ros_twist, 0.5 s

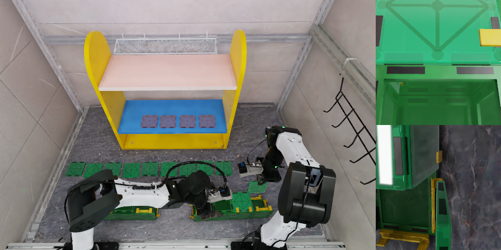R 227 -333 109, -22 16 -96, 97 4 -22, 6. L 156 -165 79, 3 -75 -67, -100 -4 0, 81. Camera -123 -52 888, 64 0 -77, -1 -100 -1

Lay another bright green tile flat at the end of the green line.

right_twist: {linear: {x: 0.118, y: 0.022, z: 0.002}, angular: {x: 0.33, y: 0.05, z: -1.15}}
right_gripper: {position: 0.000}
left_twist: {linear: {x: 0.000, y: 0.000, z: 0.000}, angular: {x: 0.00, y: 0.00, z: 0.00}}
left_gripper: {position: 0.068}
